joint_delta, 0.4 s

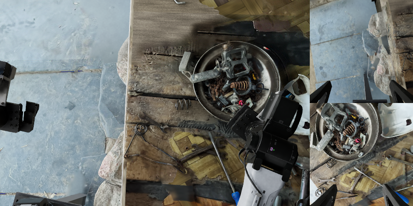R joints -11 92 96 -73 -1 16, 351 -297 240, 36 -5 -93, -44 -89 -12, 72. L joints 13 77 97 -83 6 12, 279 277 308, 46 1 -89, -1 -100 -2, 95. Camera 186 -79 1068, 20 4 -98, 19 -98 0

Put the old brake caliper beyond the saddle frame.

R505641579529526725479
